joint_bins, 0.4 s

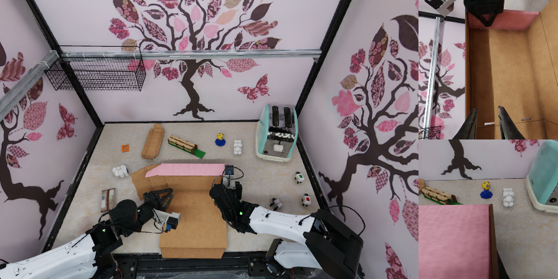R joints 53 71 27 10 49 27, 287 -139 139, 93 -3 -36, -3 -100 1, 9. L joints -52 44 15 15 -9 80, 207 78 174, 71 -66 -23, -26 5 -96, 26. Camera -143 -54 879, 65 -2 -76, -3 -100 0

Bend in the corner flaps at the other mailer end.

129 127 131 121 128 130 0 168 75 142 39 149 91 71
